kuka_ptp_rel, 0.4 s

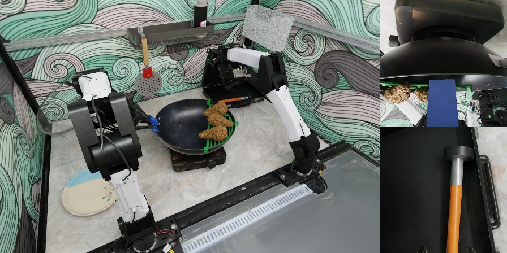R joints 9 140 134 -79 31 114, 504 -319 111, 17 -50 -85, -93 21 -31, 30. L joints 1 88 79 -79 46 -92, 272 186 217, 3 -73 -69, 100 4 0, 24. Camera -291 292 665, 70 -32 -64, -42 -91 -1

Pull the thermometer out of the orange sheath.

R: PTP_REL {A1 -0.11, A2 0.29, A3 -0.12, A4 0.10, A5 0.49, A6 0.99}
R: GRIP(29.6)
L: GRIP(0.0)
